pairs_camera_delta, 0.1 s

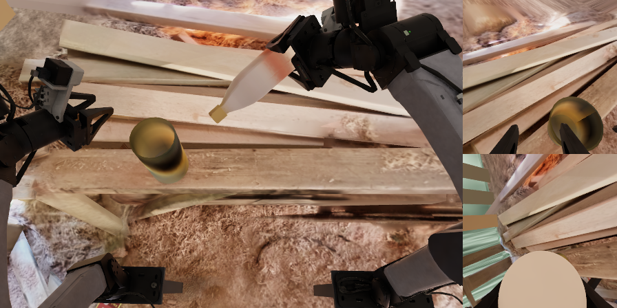R 96 -183 575, -53 -18 83, 61 61 52, 62. L -254 -92 579, 53 -46 72, 80 56 -23, 45. Camera 763, -5 -41 -91

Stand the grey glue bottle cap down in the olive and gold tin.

R: position x=-15 y=-4 z=-16 rotation rx=+3.9 ry=+6.3 rz=-2.3 grip=-40 | L: position x=-19 y=+16 z=-28 rotation rx=+1.7 ry=+3.0 rz=-2.2 grip=+1
